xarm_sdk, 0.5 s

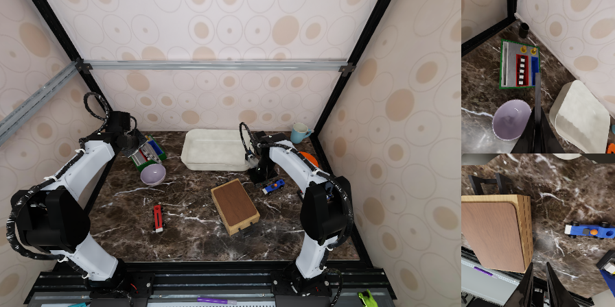R 320 -174 131, -6 12 -99, 43 -89 -13, 20. L 484 322 209, 66 10 -74, 55 -74 39, 6. Camera -58 -53 795, 64 -2 -77, -1 -100 1
right.set_servo_cartesian([319.6, -173.7, 131.0, -172.6, 0.0, 25.6])
right.set_gripper_position(184)
left.set_servo_cartesian([484.1, 321.5, 209.2, 152.1, -33.0, 52.7])
left.set_gripper_position(54)

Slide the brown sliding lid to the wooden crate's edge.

right.set_servo_cartesian([314.4, -163.6, 122.9, -172.7, 0.1, 25.6])
right.set_gripper_position(187)
left.set_servo_cartesian([521.1, 385.3, 193.4, 166.9, -36.9, 45.6])
left.set_gripper_position(0)
